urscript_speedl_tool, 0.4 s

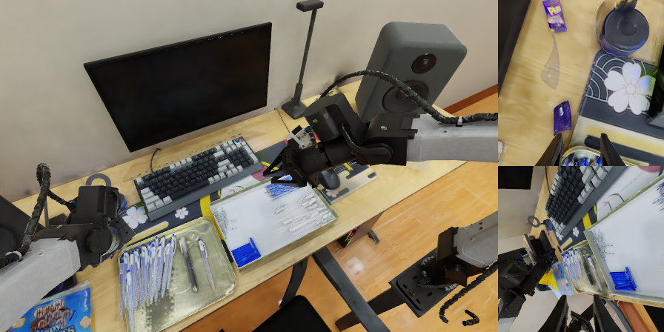R 51 450 344, -75 66 10, 65 75 -11, 27. L -336 591 256, -32 86 39, 69 -7 72, 37. Camera 644, 0 77 64, 100 0 0

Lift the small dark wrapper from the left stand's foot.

speedl(in_tool([0.000, 0.000, 0.000, 0.00, 0.00, 0.00]), a=5) # right
rq_move(184) # right
speedl(in_tool([0.028, -0.023, 0.036, 0.07, 0.33, -0.03]), a=5) # left
rq_move(151) # left
